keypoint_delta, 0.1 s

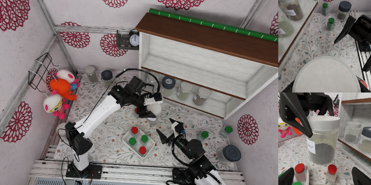R 147 741 297, -62 5 78, 78 0 62, 93. L 87 694 368, 74 67 -5, -7 0 -100, 80. Camera 982, 1 82 57, 100 -1 0

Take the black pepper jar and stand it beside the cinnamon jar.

R499498501497501497504501503 L499500500501501515499501487
